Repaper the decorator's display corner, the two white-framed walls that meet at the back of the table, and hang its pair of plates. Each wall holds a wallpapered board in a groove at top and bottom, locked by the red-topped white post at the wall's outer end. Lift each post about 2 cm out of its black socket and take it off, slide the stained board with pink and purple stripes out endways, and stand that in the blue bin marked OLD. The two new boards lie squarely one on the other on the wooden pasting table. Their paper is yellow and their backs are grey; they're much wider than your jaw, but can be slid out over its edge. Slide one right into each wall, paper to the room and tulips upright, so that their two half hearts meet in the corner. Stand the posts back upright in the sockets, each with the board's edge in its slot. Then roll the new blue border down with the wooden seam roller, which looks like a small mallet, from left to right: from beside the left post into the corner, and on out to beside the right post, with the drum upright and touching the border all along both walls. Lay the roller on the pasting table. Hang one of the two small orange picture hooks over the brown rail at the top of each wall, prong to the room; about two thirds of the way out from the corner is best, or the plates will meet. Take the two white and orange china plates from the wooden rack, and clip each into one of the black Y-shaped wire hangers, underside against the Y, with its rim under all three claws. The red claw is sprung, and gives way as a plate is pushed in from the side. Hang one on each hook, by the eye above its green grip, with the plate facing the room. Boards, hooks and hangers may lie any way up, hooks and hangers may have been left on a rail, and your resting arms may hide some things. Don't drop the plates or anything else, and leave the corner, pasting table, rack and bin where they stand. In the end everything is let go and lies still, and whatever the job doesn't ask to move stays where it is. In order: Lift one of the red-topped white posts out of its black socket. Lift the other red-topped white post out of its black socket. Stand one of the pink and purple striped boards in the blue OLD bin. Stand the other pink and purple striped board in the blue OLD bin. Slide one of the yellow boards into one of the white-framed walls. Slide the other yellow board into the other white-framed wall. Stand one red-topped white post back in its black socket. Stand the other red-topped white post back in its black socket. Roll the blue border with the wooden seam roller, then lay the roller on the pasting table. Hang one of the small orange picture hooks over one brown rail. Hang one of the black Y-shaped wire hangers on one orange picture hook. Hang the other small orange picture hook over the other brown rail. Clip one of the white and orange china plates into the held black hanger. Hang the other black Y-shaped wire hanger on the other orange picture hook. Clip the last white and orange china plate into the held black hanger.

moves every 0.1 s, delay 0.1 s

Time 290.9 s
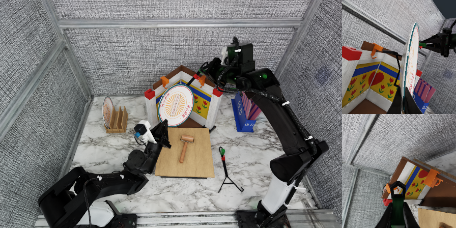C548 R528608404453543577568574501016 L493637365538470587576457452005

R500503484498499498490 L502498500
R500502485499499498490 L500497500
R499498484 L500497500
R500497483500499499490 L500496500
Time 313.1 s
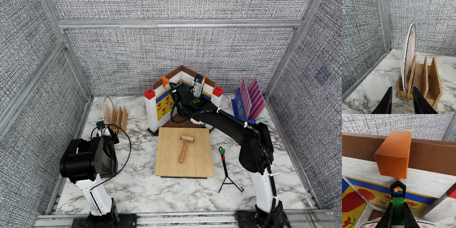C548 R531650416544531584589502454016 L415685391467516593594501533030

R501506499
R501506499
R501505499
R501505499
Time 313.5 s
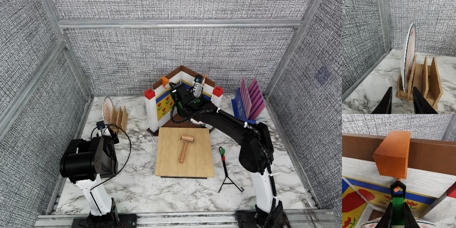C548 R531650416544531584588502453016 L415685391467516593594501533030

R501505500
R500505500
R500505500
R500505500
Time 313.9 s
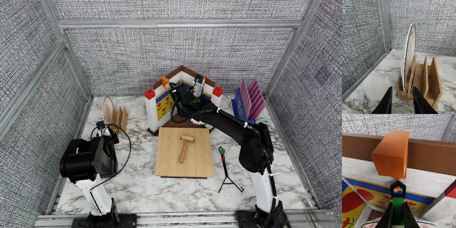C548 R532650416544531584588501453016 L415685391467516593594501533030

R499505500
R499505500
R499505500
R499505500
R499505500
R499505500
R499505500
R499505500
R500505500
R500500500500500500490
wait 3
R500500500500500500514
R500500500500500500506
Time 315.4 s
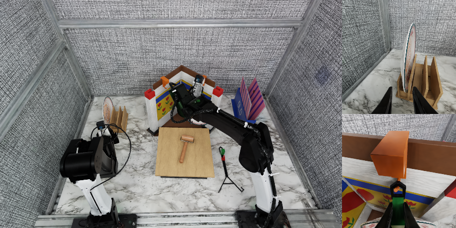C548 R532650415545531584588501453016 L415685391467516593594501533030

hold
R499497501
R500497501
R499497501
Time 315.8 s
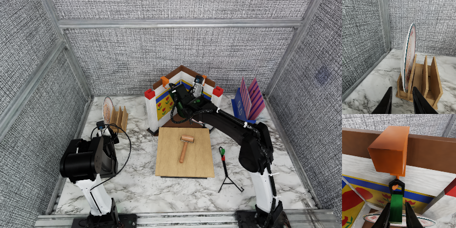C548 R532651415545532583588500453022 L415685391467516593594501533030

R499497501
R499497501501500501518
R500497501501500501518
R500497501501500501511
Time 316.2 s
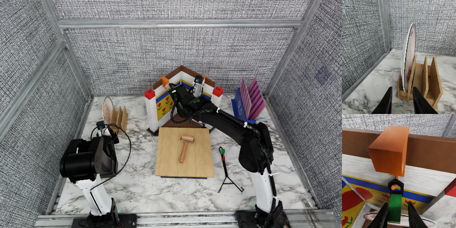C548 R532651415545532583588500453034 L415685391467516593594501533030

R499497501
R499497501
R500497501
R497505494497499498500
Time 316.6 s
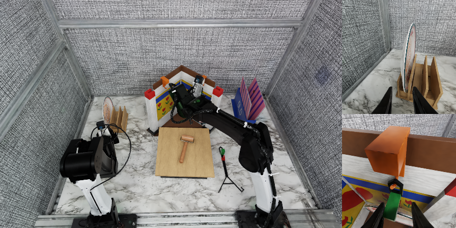C548 R532651415545532583588500453040 L415685391467516593594501533030

R495514487492498496500
R492510478492499496500
R490505471492499496500
R489511465489497498500
R492518463486495499500
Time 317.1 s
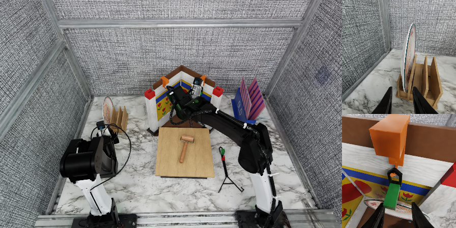C548 R530653411545535582588496454040 L415685391467516593594501533030

R505525462481494502500
R517528461477494505500
R523522458475493507500
R523517458474492508500
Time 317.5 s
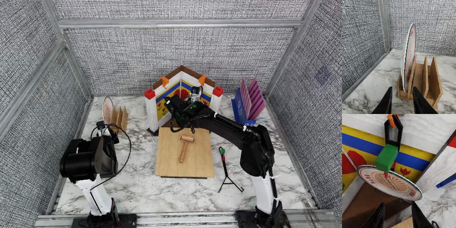C548 R530663401540550577591487460040 L415685391467516593594501533030

R519510468481494506500
R519514468479493506500
R519520464477492506500
R523525459474491506500
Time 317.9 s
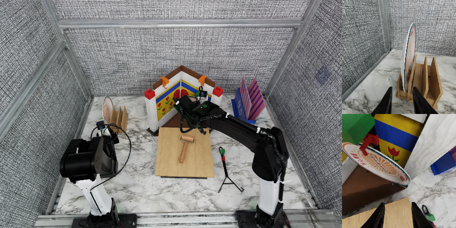C548 R536668393533566567594487467040 L415685391467516593594501533030

R525523458473491507500
R524522459473490508500
R522524459472490509500
R521526459472489509500
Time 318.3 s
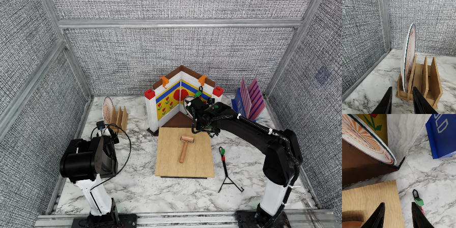C548 R544676383525582551596485476040 L415685391467516593594501533030

R520527459471488509500
R520529461471488509500
R519530462470488509500
R511520469478490507500
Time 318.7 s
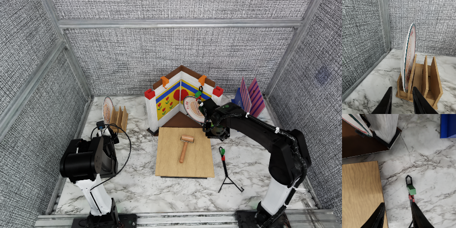C548 R551684376517593532598487485040 L415685391467516593594501533030

R510519469478490507500
R512523468475490507500
R515524472473490508500
R518523476473491508500
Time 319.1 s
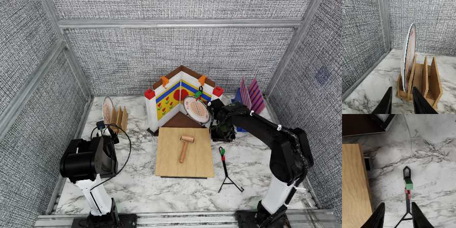C548 R556690371508599513600493494040 L415685391467516593594501533030

R513517480478492508500
R508509485483493508500
R502507488489495507500
R500509489491497505500
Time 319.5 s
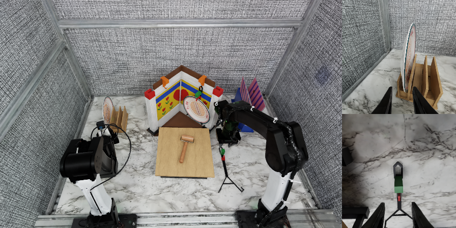C548 R562697369503600496600497499040 L415685391467516593594501533030

R498511489493498503500
R498511490494498502500
R499508492496498502500
R500505494498499501500
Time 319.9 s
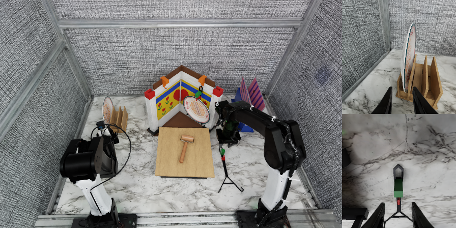C548 R562699370502600494600498501040 L415685391467516593594501533030

R501502495499499500500
R502501497500499500500
R502501494
R503501492
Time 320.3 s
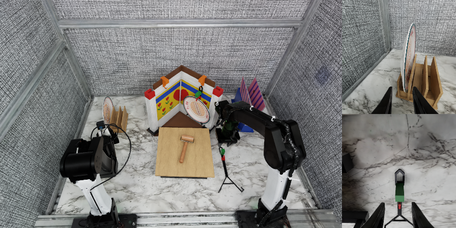C548 R562700372501600497600499501040 L415685391467516593594501533030

R503501490496499499500
R503500489496499499500
R503500489496499499500
R503500489496499499500
R503500489496499499500
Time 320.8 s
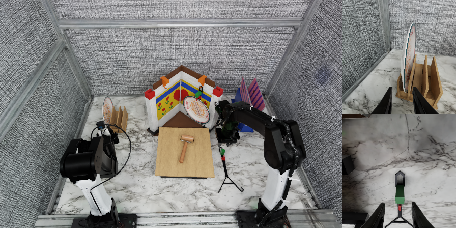C548 R562700372501600498600499501040 L415685391467516593594501533030

R503500490496499499500
R502499493
R501498496
R500498498
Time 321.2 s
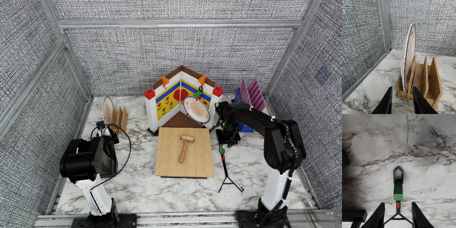C548 R563700370502600495600498502040 L415685391467516593594501533030

hold
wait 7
R498502504502501501500 L500501503
R498506506504501502500 L499502506
R497513506504501502500 L496504513499500500500
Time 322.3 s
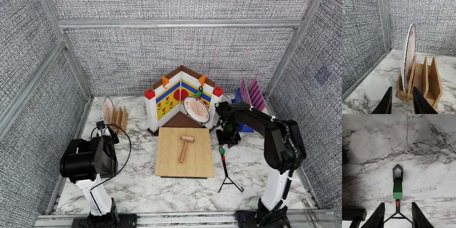C548 R563700369502600494600498502040 L415685391467516593594501533030

R496519506504501502500 L494504519
R496520506504501501500 L492503521
R496521505503501501500 L491505520
R497519503 L493505516
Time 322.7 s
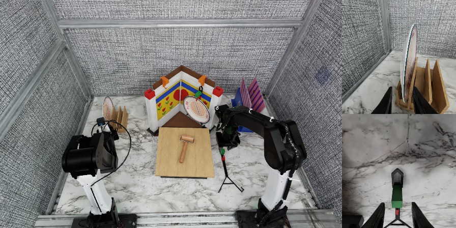C548 R563705369501600496600499502040 L413685397466515593594501534030

R498517502501501500500 L495505513
R499514501 L498504509499501499500
R498511502499501500500 L498503506
R499510501 L499503504
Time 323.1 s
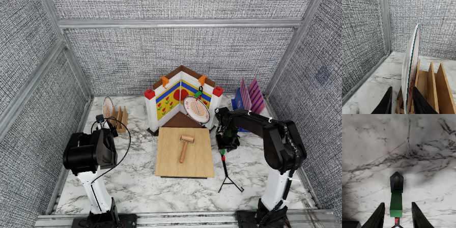C548 R563708368501600497600499502040 L411686401465516592594501535030

R499509501 L499503502
R498509501499501500491 L500502502500501499491
R498509501499501500491 L500502502500501499491
R499509501499501500495 L500502502500501500494
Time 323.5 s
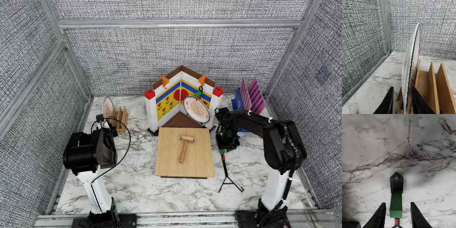C548 R563708368501600497600499502034 L411686402465516592594501535024

R499509501
R499509500
R499507500
R499504500
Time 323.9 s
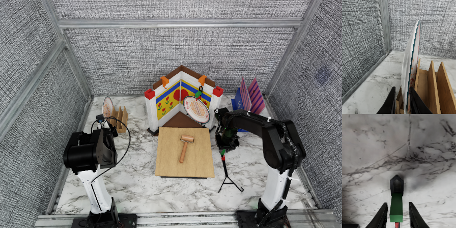C548 R563710369501600496600499502032 L411687402466517593594501534021

hold
R499500500500500500493 L500499500500500500491
R499499500500500500493 L500499500500500500491
R499500500500500500495
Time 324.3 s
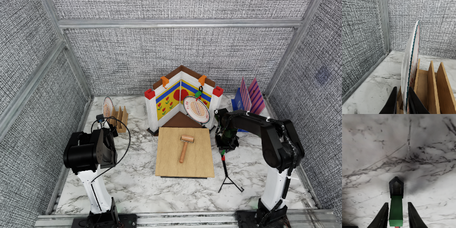C548 R563710369501600496600499501027 L411687402466517593594501534015

hold
hold
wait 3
R499499500500500500483 L500499500500500500488
R500499500500500500483 L500499500500500500488
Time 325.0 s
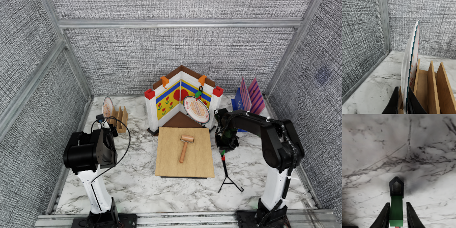C548 R563710369501600496600499501025 L411687402466517593594501534012

R500499500500500500492
R500499500500500500493 L498499499
R500499500500500500493 L498499499
L499499499
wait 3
R501487496498500500490 L499478501507499501496
R503475491495500499490 L499456503513499501496
R502470493497500500490 L499453502512499501496
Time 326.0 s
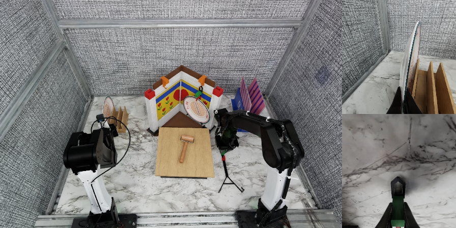C548 R563710368502600495600498501016 L411686402467517593594501533005

R501469496 L499451502512500501496
R501477499502500501490 L500449503512500501496
R500483503504500501490 L500449504511500501497
R500486504504500501490 L500444504509500501497
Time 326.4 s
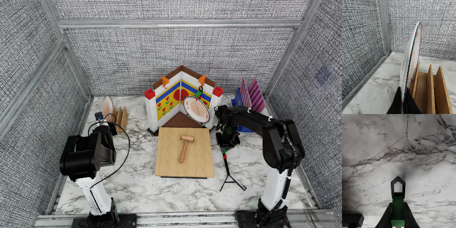C548 R563705368503600492600497501016 L411682401467519592594501534005

R500488503504500501490 L500438504509500501497
R500489503504500501490 L500442505511500501497
R500489503504500501490 L500443506513500501497
R500489503504500501490 L500450507512500501497
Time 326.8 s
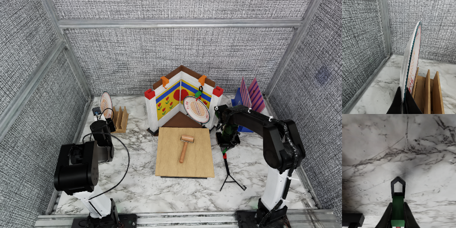C548 R563704368502600492600498501016 L411673401467520592594502534005

R500489503503500501490 L500453506511500501497
R500490502503500501490 L500449506513500501497
R500493502 L500446507515500501497
R500497501 L500447507516500502497
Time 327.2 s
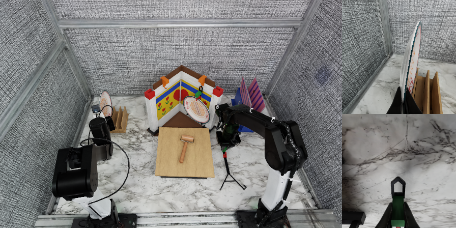C548 R563702368502600495600498501016 L411671400467524591594502534005

L500454507514500501497
L500461506512501501497
L501464506510501501497
L501465507510501501497
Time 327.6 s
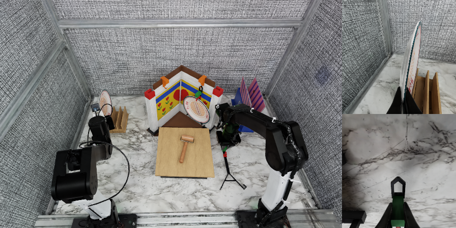C548 R563701369501600496600499501016 L411671400467526591594503534005

L501461508512500501497
L501458509514500502497
L501455509516501502497
L501454510517501502497
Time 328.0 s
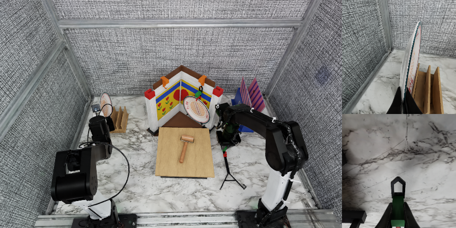C548 R563701369501600496600499501016 L411673400467530589594504534005

L501453510517501502497
L501453509517501502497
L501455509516501502497
L501461507515501502497
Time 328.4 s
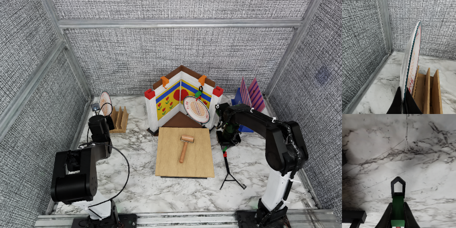C548 R563701369501600496600499501016 L411670400466528590594503534005

L501472505512500501497
L501484503508500501497
L500492502504500500497
L499496501
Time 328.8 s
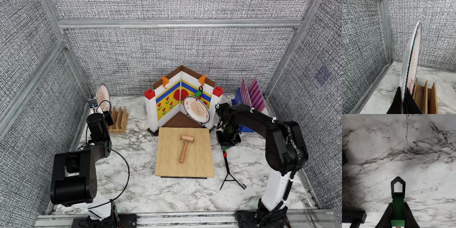C548 R563701369501600496600499501016 L410662402466518592594501534005

hold
hold
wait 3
R500488492501503503490 L507501492500502496497
R499475485502507505490 L514501483501504492497
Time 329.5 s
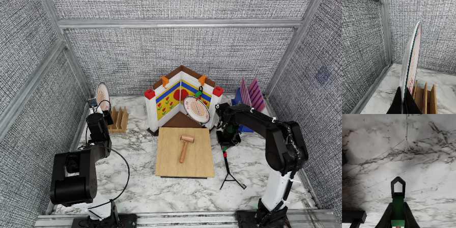C548 R563701369501600496600499501016 L410661402466516593594500534005

R499462478504510508490 L520501474501506489497
R499465479504508507490 L519507476499506490497
R496464484505509507490 L521508476498507490497
R493466490506510507490 L522510474498507490497
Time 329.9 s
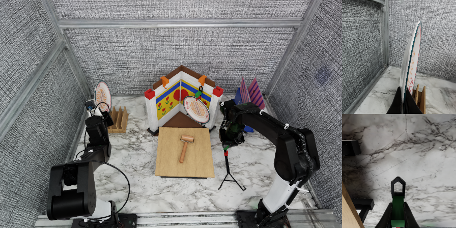C548 R562691365495600502600505495016 L414655396470511595595491531005

R490462493508511508490 L525509468498508489497
R491465497508509507490 L521509474497507491497
R487461504511510507490 L521506473498508490497
R483460509512510507490 L523508471498508490497
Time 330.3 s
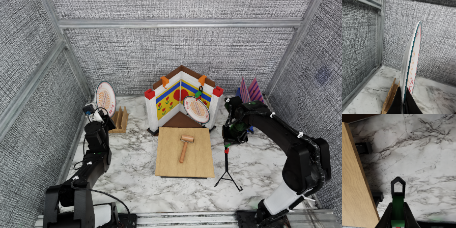C548 R561681364490599509598511486016 L420650388476507597595481525005

R481459511513511508490 L525512467497509489497
R481459516515511507490 L528510466497509489497
R481461520517512506490 L527509467498509489497
R480462524518511505490 L528511467497509489497
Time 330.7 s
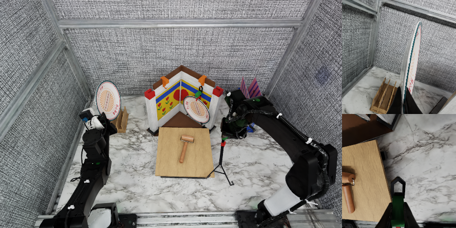C548 R556671367486597520596519478016 L427643378484501599594470516005

R486472520515509504490 L519520478494507492497
R486473525516509503490 L517520480494506492497
R484474528517509502490 L518519480494505492497
R478470533519509501490 L522515474496506491497
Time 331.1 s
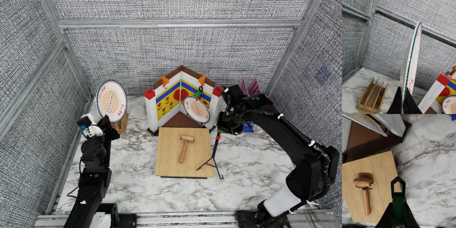C548 R551664371485594531593524473016 L434637369492494599592461505005

R480475532517508501490 L518512478497504492497
R477472538520509501490 L521503475501504491497
R473467543524510501490 L526498472503505489497
R466456549529508502490 L534495471505508488497
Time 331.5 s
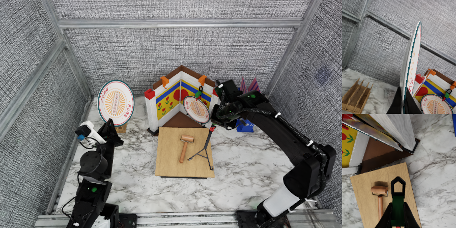C548 R545657377486590542592528472016 L441630360499484599588453494005

R463448552533507504490 L534491473507508488497
R470450547530505506490 L532503486502505491497
R475453542526503506490 L533515495498504495497
R478455537523501507490 L536522501496503499497
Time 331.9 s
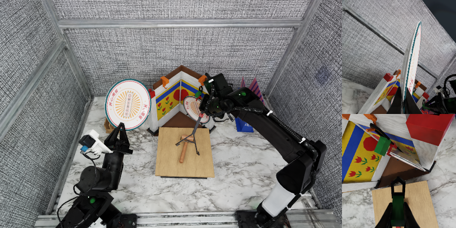C548 R533645389485576563590537477016 L457620347514469594574440469005

R481462530520500506490 L530525505496501503497
R482463527518498507490 L532527508496502505497
R482461526517496509490 L536527509498503505497
R479456528517495512490 L542527509499506505497
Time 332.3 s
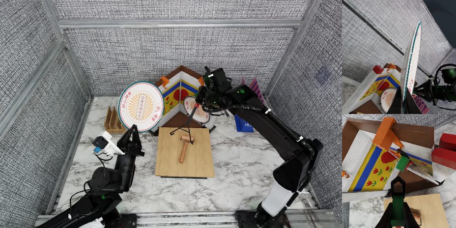C548 R529637396481566572588544483016 L467622348517469594569436466005

R481460524515495511490 L539527507499506507497
R482458524513494514490 L536527511499505507497
R484456525512494516490 L536524515500503506497
R484455525512494517490 L536522517500503504497
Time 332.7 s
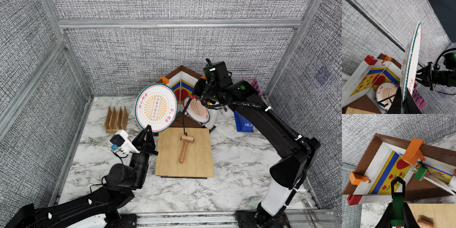C548 R524628400471558576584553491016 L478628351522470593568437464005

R485456523511495517490 L537527518498502507497
R486458521510496517490 L535530517497502509497
R489461521509496515490 L529524513498502508497
R495468511508498511490 L520518509498501507497
